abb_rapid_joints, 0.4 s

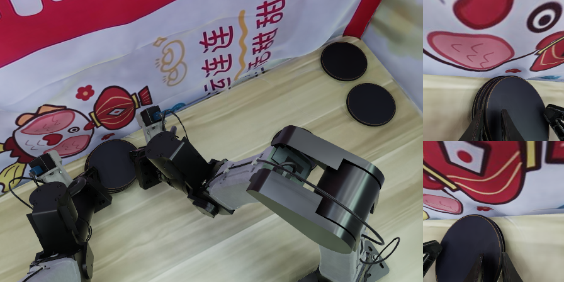R joints 30 109 41 34 4 33, 398 -10 40, 75 36 -55, 13 -90 -42, 21. L joints -15 103 34 37 9 -26, 402 95 42, 76 -36 -54, -11 -89 44, 22. Camera 54 5 817, 35 -19 -92, -47 -88 0
T_ROB_R: MoveAbsJ [30.1,108.6,41.2,33.7,3.7,32.6], vmax, fine, tool0;
T_ROB_R: g_MoveTo 21.3;
T_ROB_L: MoveAbsJ [-15.5,103.4,33.7,36.6,8.5,-26.1], vmax, fine, tool0;
T_ROB_L: g_MoveTo 21.6;

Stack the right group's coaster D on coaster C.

T_ROB_R: MoveAbsJ [29.7,111.7,40.6,35.8,4.8,32.6], vmax, fine, tool0;
T_ROB_R: g_MoveTo 20.5;
T_ROB_L: MoveAbsJ [-14.5,106.1,32.5,37.5,10.7,-24.9], vmax, fine, tool0;
